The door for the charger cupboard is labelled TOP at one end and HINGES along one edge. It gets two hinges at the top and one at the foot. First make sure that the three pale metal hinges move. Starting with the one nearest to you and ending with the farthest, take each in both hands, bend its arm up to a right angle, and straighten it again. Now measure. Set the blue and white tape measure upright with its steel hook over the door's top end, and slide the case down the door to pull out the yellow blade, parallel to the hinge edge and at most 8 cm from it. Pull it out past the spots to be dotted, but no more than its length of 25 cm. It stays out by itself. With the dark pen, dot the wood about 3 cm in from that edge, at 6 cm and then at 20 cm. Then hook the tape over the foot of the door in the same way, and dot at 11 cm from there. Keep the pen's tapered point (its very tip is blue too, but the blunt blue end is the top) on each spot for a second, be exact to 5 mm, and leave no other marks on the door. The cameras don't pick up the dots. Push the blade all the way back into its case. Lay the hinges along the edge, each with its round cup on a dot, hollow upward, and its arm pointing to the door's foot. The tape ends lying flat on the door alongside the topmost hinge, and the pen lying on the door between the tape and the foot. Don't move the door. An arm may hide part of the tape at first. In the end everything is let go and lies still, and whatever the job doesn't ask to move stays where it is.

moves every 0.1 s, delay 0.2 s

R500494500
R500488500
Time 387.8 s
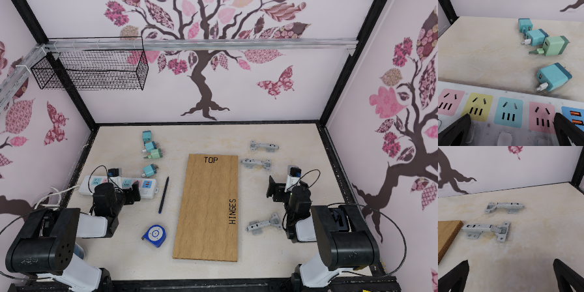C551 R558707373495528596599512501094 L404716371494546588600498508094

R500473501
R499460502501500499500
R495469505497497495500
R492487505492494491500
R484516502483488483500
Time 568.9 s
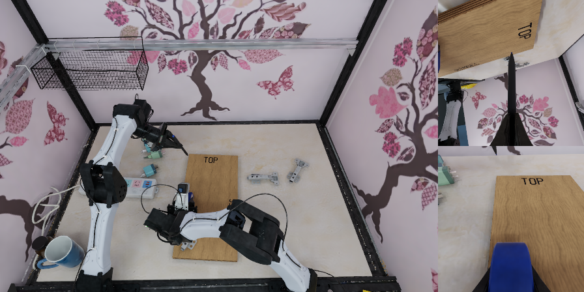C551 R467715355509548587600498491030 L461684393582556495522476595008

hold
R499491500501500501490
R499481500
R499466500
R500450500
R499447501501500503490
R499446503503501505490
R503458515501501505490
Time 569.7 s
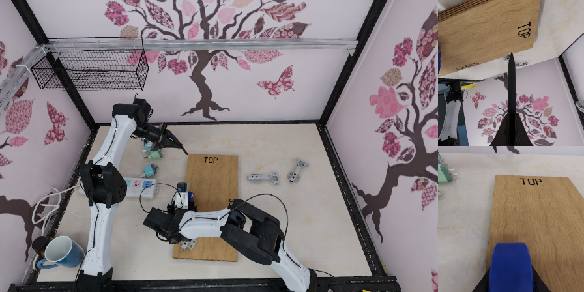C551 R468711355510549586599495491030 L461683393583556495522476594008

R508470525498502503490
R517477546494502502490
R522477561492502503490
R527479569491500503490
R528482570490497504490
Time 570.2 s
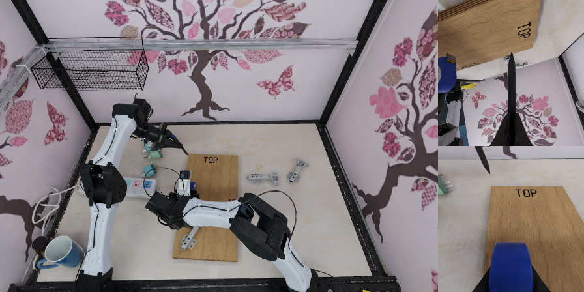C551 R473706366514555582599495487030 L461683393583556495522476594008

R528485567491494504490
R528487566493492505490
R529489563495491505490
R530489562497490505490
R524486554499490505490
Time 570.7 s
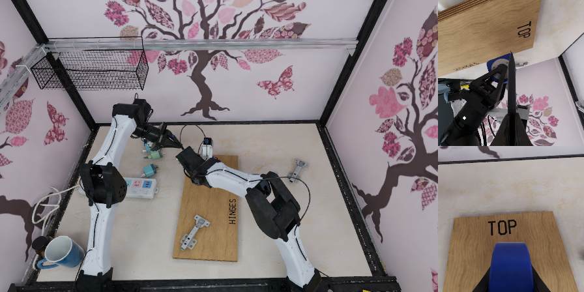C551 R492705394515567573599494485030 L461683393583556495522476594008

R518484546502490506490
R504485531504491506490
R494487521505492505490
R486490514506494505490
R485494512506495505490
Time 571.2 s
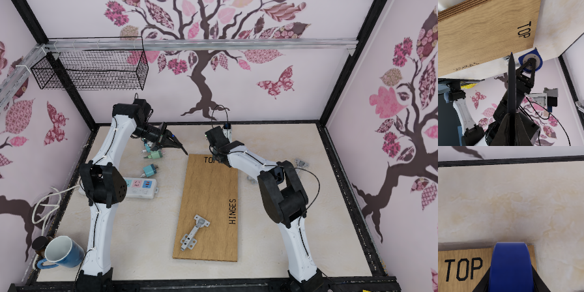C551 R506708408510573568599495491030 L461683393583556495522476594008

R488492511507497505490
R490492510507498504490
R491490508506499504490
R492489508506499503490
R492488507506499503490
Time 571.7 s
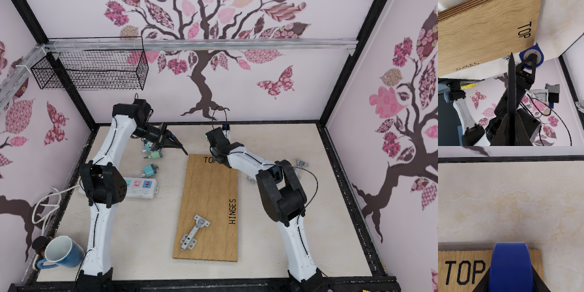C551 R504711409507572569600496493030 L461684393583556495522476595008

R492486507506499504490
R492486507506499504490
R493487507505499503490
R493487507505499503490
R493487507505499503490
